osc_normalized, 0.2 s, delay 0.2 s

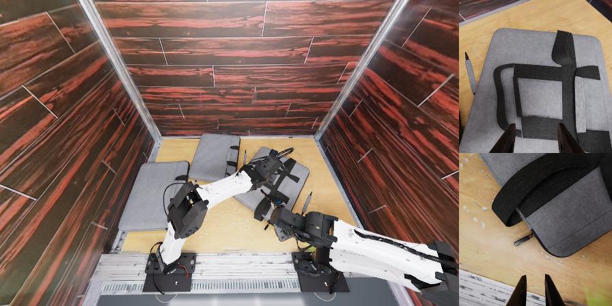R 116 -149 103, 30 13 -95, 34 -94 -2, 21. L 350 -127 158, 58 -41 -71, -54 -84 4, 41. Camera -46 59 801, 63 0 -78, -1 -100 -1

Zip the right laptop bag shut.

[-0.003, 0.012, -0.003, 0.010, 0.009, 0.004, 0.55, 0.002, 0.000, -0.003, 0.004, -0.001, 0.005, 0.13]
